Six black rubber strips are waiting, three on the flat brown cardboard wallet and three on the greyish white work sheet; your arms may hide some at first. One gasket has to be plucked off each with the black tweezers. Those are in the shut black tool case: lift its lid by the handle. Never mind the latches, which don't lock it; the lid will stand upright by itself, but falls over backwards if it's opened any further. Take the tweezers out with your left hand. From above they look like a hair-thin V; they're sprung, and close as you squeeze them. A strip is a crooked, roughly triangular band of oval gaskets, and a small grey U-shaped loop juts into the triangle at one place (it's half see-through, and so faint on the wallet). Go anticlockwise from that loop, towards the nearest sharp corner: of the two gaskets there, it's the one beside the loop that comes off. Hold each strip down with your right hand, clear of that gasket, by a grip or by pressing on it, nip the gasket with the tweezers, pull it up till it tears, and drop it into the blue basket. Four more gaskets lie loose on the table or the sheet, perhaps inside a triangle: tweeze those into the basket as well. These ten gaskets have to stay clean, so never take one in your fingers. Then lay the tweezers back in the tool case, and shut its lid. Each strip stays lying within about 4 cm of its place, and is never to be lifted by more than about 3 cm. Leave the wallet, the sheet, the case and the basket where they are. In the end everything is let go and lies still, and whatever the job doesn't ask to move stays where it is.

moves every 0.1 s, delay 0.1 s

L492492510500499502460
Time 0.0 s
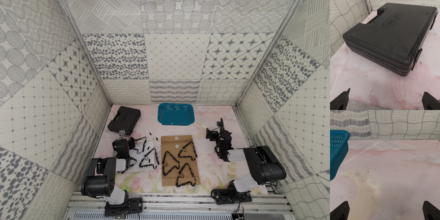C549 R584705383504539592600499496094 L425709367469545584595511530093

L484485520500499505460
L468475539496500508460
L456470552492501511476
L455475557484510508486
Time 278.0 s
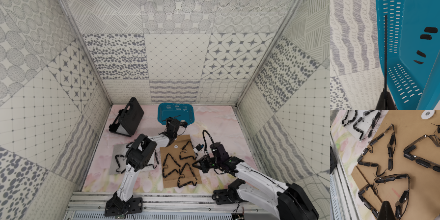C549 R536709320424564510555556563000 L508702402488522597499597477002

L478485493524480490500
L483485494521485489500
L491480496516491490500
L496479498513494492500
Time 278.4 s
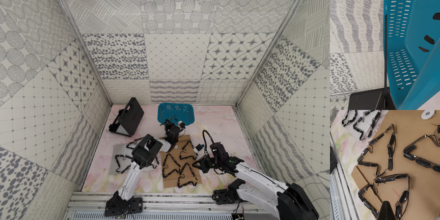C549 R536709320424564510555556563000 L502705401473509596505600493002

L500480499509497494500
L501484500508498495500
L502487500506499496500
L502488500506499497500
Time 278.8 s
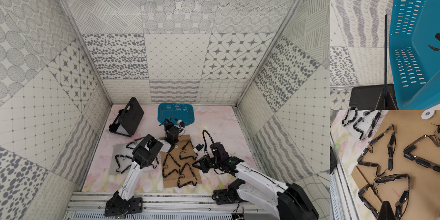C549 R536709320424564510555556563000 L502702401471505596508600497002

L503490500504500497500
L503492500503500498500
L502495501
L501496502
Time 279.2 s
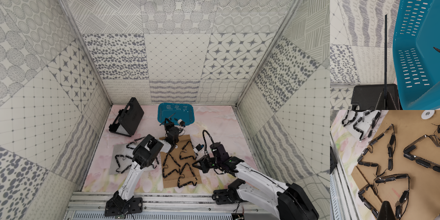C549 R536709320424564510555556563000 L502701400471503596510600500002

L500497502
L500498502
hold
hold
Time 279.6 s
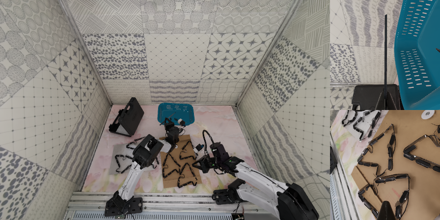C549 R536709320424564510555556563000 L503700400471502596511599501002

hold
hold
L500501500500500500507
L500501500500500500507
L500501500500500500506
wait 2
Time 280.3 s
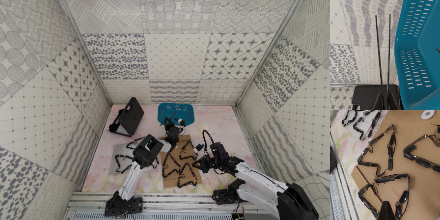C549 R536709320424564510555556563000 L503700400471502596511599501007

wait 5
L500491500497501496500
L500482500494501491500
L500481500487502485500
L500474500483502479500
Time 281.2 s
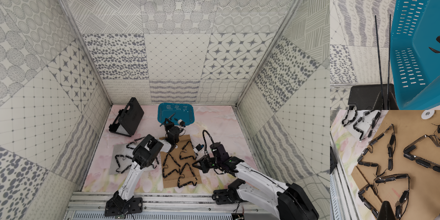C549 R536709320424564510555556563000 L503702400471510595513599494007

L501473499478503474500
L499483498473503473500
L496498493468503474500
L495508488465504475500
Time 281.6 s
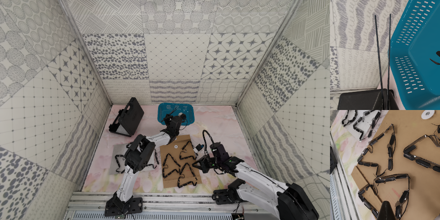C549 R536709320424564510555556563000 L504691404480533592538590476007

L496515484463504476500
L497514481462504476500
L496511476462503476500
L496514471460502477500
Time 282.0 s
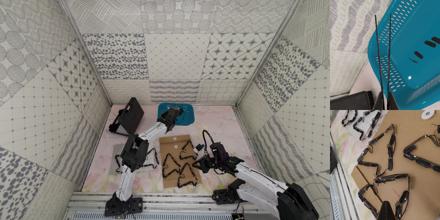C549 R536709320424564510555556563000 L503690405495562578555567451007

L493517459457502480500
L492518449454502482500
L487514433452503488500
L484509422452505493500
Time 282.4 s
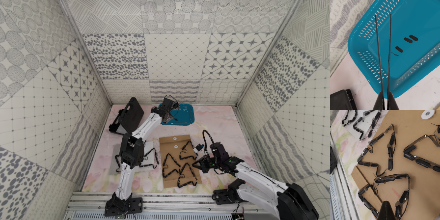C549 R536709320424564510555556563000 L500688400510584554564536432007

L479508414455511502500
L475509410457516509500
L472507415465522515500
L471502422471527517500
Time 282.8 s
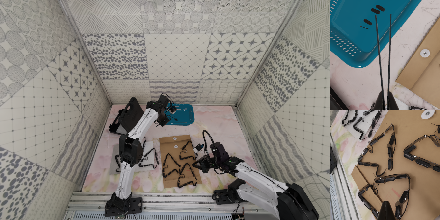C549 R536709320424564510555556563000 L495688382510597522555513418007

L472504431476532517500
L472505437479534516500
L474509440482537510500
L477508443483538503500
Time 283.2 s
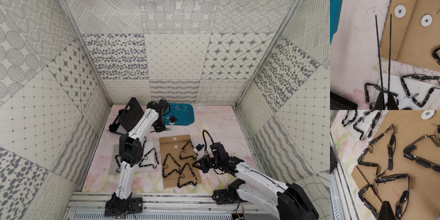C549 R536709320424564510555556563000 L489695368499600501528501404007

L485503453491537494500
L496501464498535485500
L499501476506535487500
L500501487512535492500
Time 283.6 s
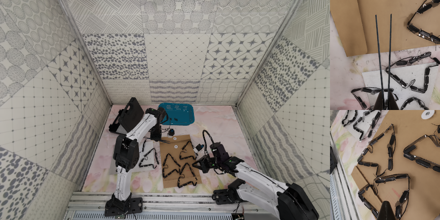C549 R536709320424564510555556563000 L485701356502600494494494400007

L500502495516535500500
L496504498517535506500
L494505498516533512500
L490505498515531516500
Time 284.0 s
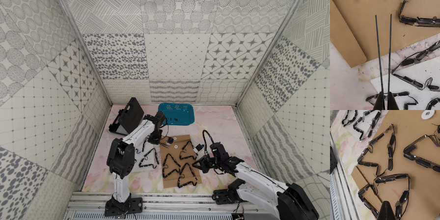C549 R536709320424564510555556563000 L485705355501600508462508408007

L488509497510524516500
L487514495505519516500
L488508494501512511500
L490503492499507508500
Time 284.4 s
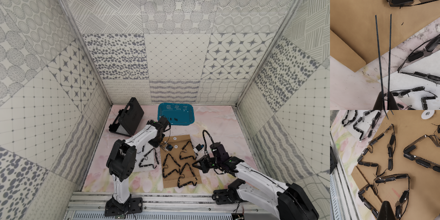C549 R536709320424564510555556563000 L484710356491598520443511419007

L491502490497504505500
L492503487496503505500
L492503485495502504500
L492503485494502504500
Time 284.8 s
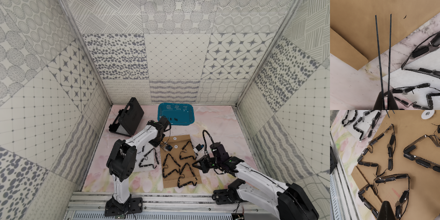C549 R536709320424564510555556563000 L483710357490597522441512420007

L493502486495502503500
L495500489496501503500
L497499492497501502500
L498497496
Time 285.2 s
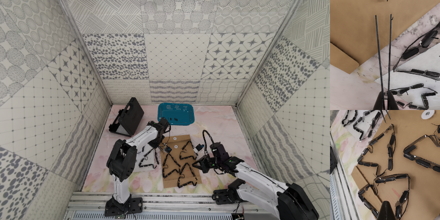C549 R536709320424564510555556563000 L482711354487598517439506421007

L499497499
L500497501
L501497501
L501497502
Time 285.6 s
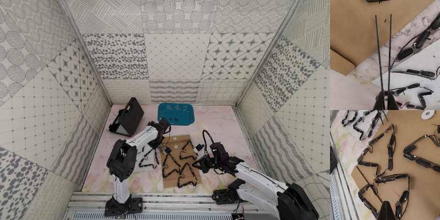C549 R536709320424564510555556563000 L482711353487598516439505421007

L501497502
L501497502
L501497502
L501497502
L501497502
L501497502
L500498502
L500498502
L500499502
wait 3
L501502500500499500500
L501505500500498500500
L500507500499497500500
L500509500499496501500
L499510499498496501500
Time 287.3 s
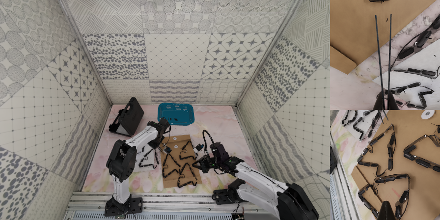C549 R536709320424564510555556563000 L482710353487598517440506420007

L500512498498496501500
L499512499498497501500
L500512498498497501500
L499512498497498501500
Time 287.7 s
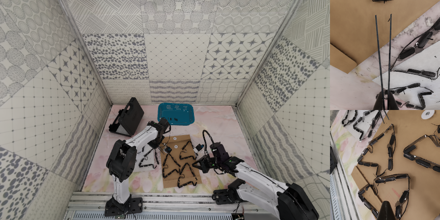C549 R536709320424564510555556563000 L482710354487598517441507419007

L499512498497498502500
L499512498497498502500
L499512498497498502500
L499511498497499502500
